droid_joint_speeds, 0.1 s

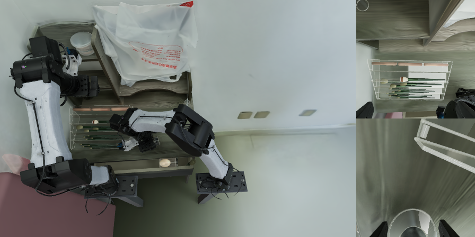R joints 63 119 85 -64 10 -41, 183 72 26, 9 -19 -98, 96 27 4, 59. L joints 13 78 97 -84 7 11, 279 274 299, 45 -1 -89, 0 -100 1, 95. Camera -148 -31 858, 48 -3 -88, -4 -100 1

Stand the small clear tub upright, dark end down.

[0.00, -0.05, -0.05, 0.05, 0.01, -0.01, 0.40, 0.00, 0.00, 0.00, 0.00, 0.00, 0.00, 0.00]
